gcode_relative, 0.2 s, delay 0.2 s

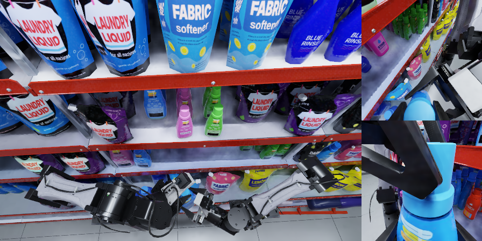R 10 1 255, 50 86 2, 86 -50 3, 60. L 10 -2 329, 38 -70 -60, -87 -50 3, 33. Camera -136 -3 969, 54 1 -84, -3 -100 -3

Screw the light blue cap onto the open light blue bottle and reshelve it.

T1 G91 G1 X-0.9 Y-0.1 Z0.2 A-0.2 B0.0 C6.6 S19.7
T2 G91 G1 X0.3 Y-0.8 Z0.1 A-0.6 B0.0 C-7.4 S28.7
